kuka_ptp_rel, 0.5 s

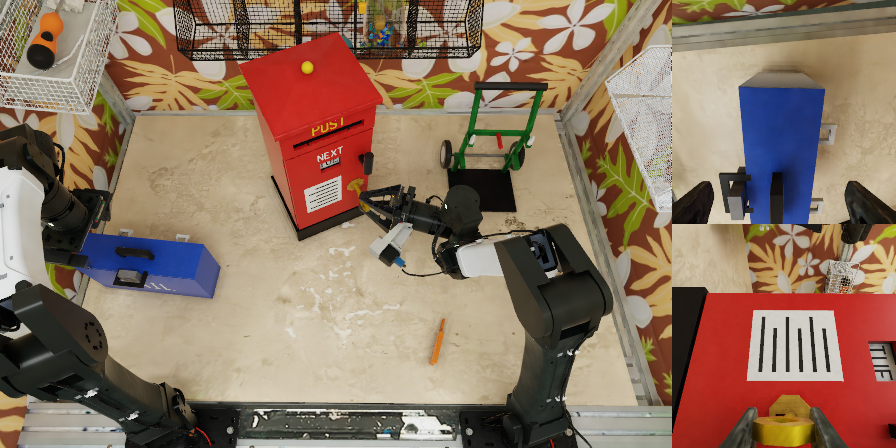R joints 17 118 51 69 -55 -90, 402 -33 144, 30 95 0, -1 0 100, 35. L joints 26 103 100 -84 -4 -59, 303 460 179, 1 9 -100, 99 -10 0, 92. Camera -5 10 855, 45 2 -89, 1 -100 -2

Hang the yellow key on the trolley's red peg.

R: PTP_REL {A1 -0.34, A2 -1.54, A3 -2.52, A4 0.98, A5 -0.35, A6 0.01}
R: GRIP(29.6)
L: GRIP(92.2)
